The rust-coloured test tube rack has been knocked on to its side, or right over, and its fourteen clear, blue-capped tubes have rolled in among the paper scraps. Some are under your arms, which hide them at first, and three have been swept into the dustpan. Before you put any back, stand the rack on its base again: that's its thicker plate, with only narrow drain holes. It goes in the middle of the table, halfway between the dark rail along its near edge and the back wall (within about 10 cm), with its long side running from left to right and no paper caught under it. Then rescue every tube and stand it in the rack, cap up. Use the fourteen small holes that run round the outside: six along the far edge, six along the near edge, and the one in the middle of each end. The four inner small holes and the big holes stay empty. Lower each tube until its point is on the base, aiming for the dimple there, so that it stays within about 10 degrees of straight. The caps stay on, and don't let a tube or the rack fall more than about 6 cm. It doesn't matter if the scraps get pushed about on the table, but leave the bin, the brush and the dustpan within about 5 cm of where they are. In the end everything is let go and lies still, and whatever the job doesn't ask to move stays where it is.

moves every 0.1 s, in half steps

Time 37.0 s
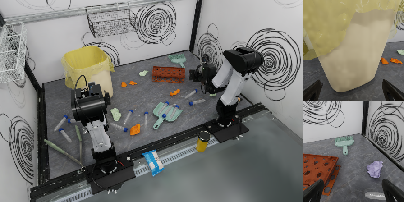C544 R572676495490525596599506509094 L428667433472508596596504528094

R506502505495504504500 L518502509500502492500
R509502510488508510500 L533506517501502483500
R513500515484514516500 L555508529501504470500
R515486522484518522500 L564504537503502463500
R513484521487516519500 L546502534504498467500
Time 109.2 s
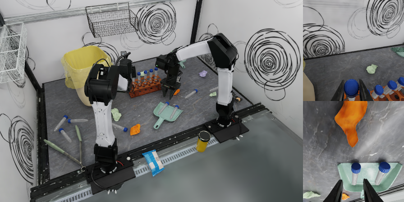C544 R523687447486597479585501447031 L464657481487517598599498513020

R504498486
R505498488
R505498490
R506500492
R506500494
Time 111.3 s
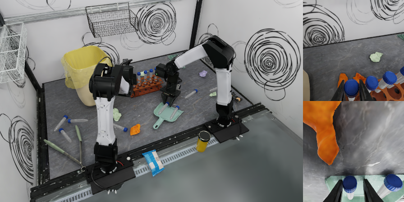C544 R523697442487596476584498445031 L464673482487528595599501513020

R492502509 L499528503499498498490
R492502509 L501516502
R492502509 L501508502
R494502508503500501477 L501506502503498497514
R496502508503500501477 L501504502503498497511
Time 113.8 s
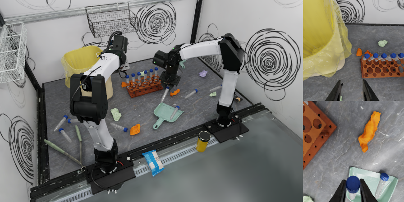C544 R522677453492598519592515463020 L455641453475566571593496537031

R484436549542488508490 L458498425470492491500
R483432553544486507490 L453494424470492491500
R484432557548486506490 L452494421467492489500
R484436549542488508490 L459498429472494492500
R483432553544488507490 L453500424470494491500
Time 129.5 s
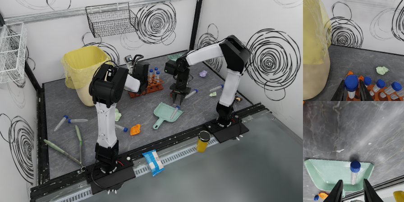C544 R536688436489596476589499455031 L467659471451521585586492551020

R496544501503512501500 L501540504490500503490
R493542504503508501500 L501534504492500502490
R492540507503508503500 L501534504492500502490
R490530507503506503500 L502542506492500502490
R492524507503504503500 L502548508492500502490
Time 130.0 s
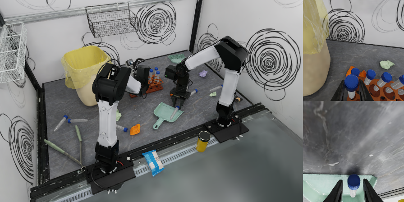C544 R536696436489596476588498453031 L467667471451525583586497551020

R491514505 L502550508494500502490
R495508504 L502548508494500502490
R496506501 L502540506
R498506501 L502532506498498501490
R498504501 L501518504
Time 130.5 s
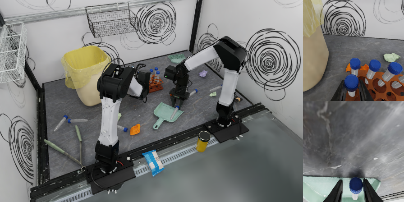C544 R536697437488596476588499453031 L468676472451528582586501551020

R498504501 L501508502
R498504501502504499477 L499500503502498499514
R500502500500504500477 L496500501500498500510
R500496500500502500488 L496502501500498500508
R500492500502502499488 L496502501
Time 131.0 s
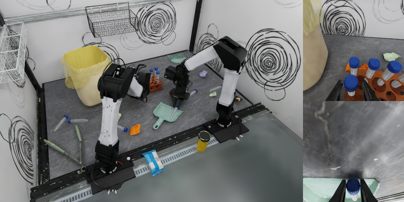C544 R536697437488596477587499451021 L468676472451527583586501551030

R500474500500500500488 L501478496
R501454502 L503454491
R501430504506500500490 L507426483497502503500
R498410507511498501490 L511396476497506505500
R497410511521496500490 L511402469493514511500
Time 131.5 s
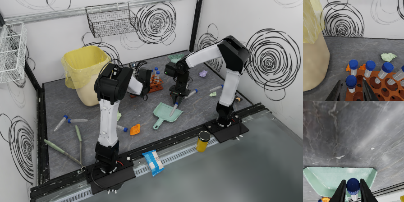C544 R535690438487597479587501451021 L470668470452528583587503549030

R500420513526496496490 L511432461483524518500
R503436516531496492490 L511472455470532526500
R501442525533496492490 L511504448461538531500
R498444534537496493490 L511516446460542533500
R495444539538496494490 L511514446462542533500
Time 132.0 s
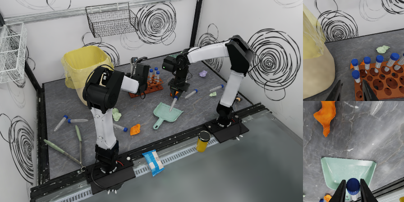C544 R534681440491599494589505454021 L471662462463534587593521531030

R494444542541496496490 L509512447464542532500
R493442546541498496490 L509510447464544532500
R491440547543498497490 L506514446464544532500
R490440549543498497490 L503518442464542532500
R490440549543496497490 L501522441463542530500
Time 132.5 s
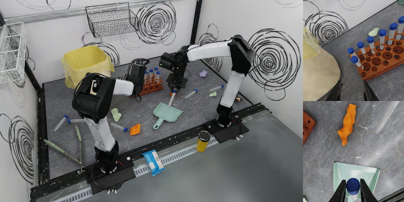C544 R532676446495599514590511458021 L473662453478545587591542502030

R489440552543496497490 L501524441463542530500
R488440554543496497490 L498524440463542530500
R488440554545496496490 L499526437463542530500
R486440555545496496490 L499528435463542530500
R486442555545494496490 L498530434465544530500
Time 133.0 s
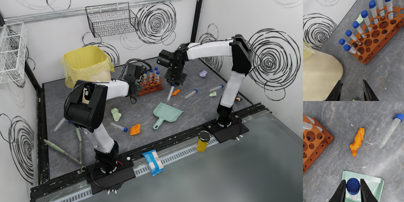C544 R530670453498594534591516462020 L473664444489557581579555472030

R484442555545494496490 L498530432463544530500
R480442557547494496490 L496530432463544530500
R476440558547494496490 L498528432465542530505
R474438558547494496490 L496526432465542530505
R474438558547494496490 L496522432467542527500
